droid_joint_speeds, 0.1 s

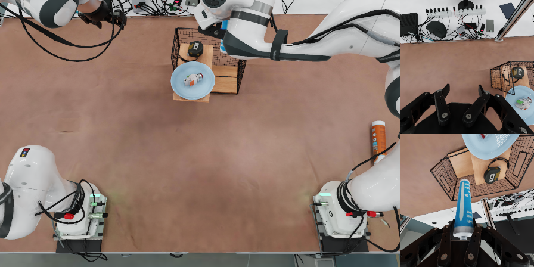R joints 9 29 50 -83 -64 107 -89, 610 -79 386, 62 -20 -76, 32 95 2, 48. L joints 85 17 -110 -119 29 129 -33, 584 352 355, 34 -3 -94, -8 -100 0, 80. Camera -89 22 1038, 35 1 -94, -1 -100 -1

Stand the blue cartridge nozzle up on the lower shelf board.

[0.02, 0.02, 0.00, 0.05, 0.02, -0.04, -0.03, 0.91, 0.00, 0.00, 0.00, 0.00, 0.00, 0.00, 0.00, 0.10]
